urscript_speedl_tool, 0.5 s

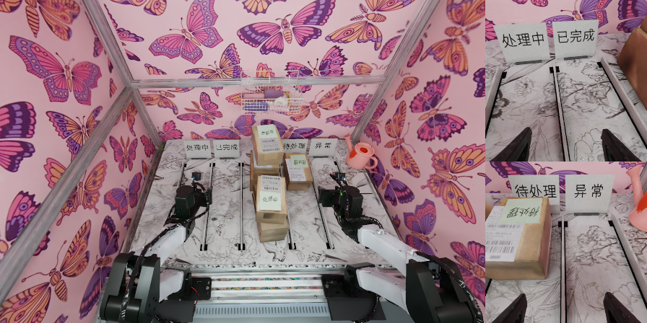R 357 758 448, 0 47 88, 100 0 0, 68. L -177 752 455, 16 43 89, 99 -1 -17, 65. Camera 887, -1 78 62, 100 1 0

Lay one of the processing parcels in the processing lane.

speedl(in_tool([0.061, -0.137, -0.140, 0.57, -0.22, -0.20]), a=5) # right
rq_move(255) # right
speedl(in_tool([0.078, 0.168, -0.103, -0.56, -0.27, 0.19]), a=5) # left
rq_move(255) # left
